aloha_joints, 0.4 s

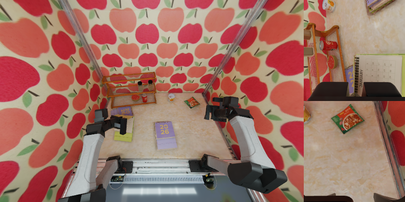R joints -16 71 73 -58 -3 -5, 267 -372 200, 55 -9 -83, -17 -98 0, 74. L joints 9 56 57 -54 30 104, 277 298 208, 60 -41 -69, -72 10 -68, 1. Camera -58 62 799, 65 0 -76, -1 -100 -1
[0.153, 0.978, 0.998, -0.935, 0.515, 1.811, 0.01, -0.276, 1.242, 1.271, -1.014, -0.060, -0.083, 1.00]

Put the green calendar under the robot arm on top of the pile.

[-0.025, 0.738, 1.142, -1.052, 0.371, 1.582, 0.00, -0.276, 1.242, 1.271, -1.014, -0.060, -0.083, 1.00]
